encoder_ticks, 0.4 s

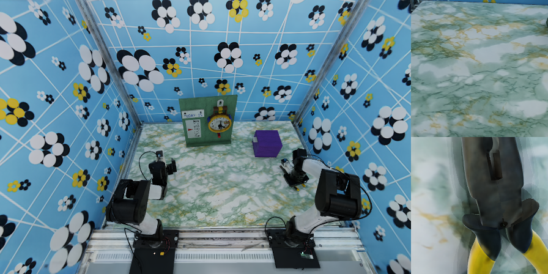R joints -14 92 48 -40 10 -30, 259 -400 17, 6 -20 -98, 25 -94 21, 11. L joints -3 88 18 48 -13 -4, 372 317 75, 91 16 -39, 16 -99 -2, 93. Camera -129 66 893, 64 1 -77, 0 -100 -2
1890,3096,2598,1594,2162,1706,11,2013,3054,2253,2594,1905,2007,93

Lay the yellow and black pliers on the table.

1891,3102,2595,1597,2163,1707,30,2013,3054,2253,2594,1905,2007,93
